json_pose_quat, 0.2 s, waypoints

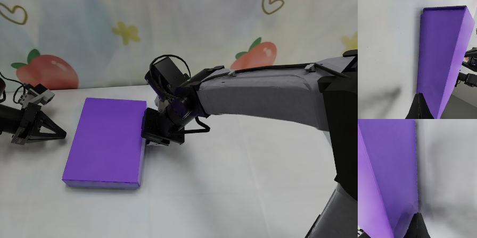R 284 0 32, 2 47 -88, -10 -88 -47, 0. L 311 223 38, -4 -78 -62, -1 -62 79, 0. Camera 33 -24 541, 52 -9 -85, -8 -99 6
{"right": {"position": [0.284, 0.000, 0.032], "rotation": [0.243, -0.969, 0.052, 0.002], "gripper": 0.000}, "left": {"position": [0.311, 0.223, 0.038], "rotation": [0.436, 0.900, -0.014, -0.015], "gripper": 0.000}}

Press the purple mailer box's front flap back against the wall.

{"right": {"position": [0.282, -0.051, 0.086], "rotation": [0.211, -0.976, 0.044, -0.037]}, "left": {"position": [0.308, 0.239, 0.101], "rotation": [0.382, 0.924, -0.010, 0.027]}}
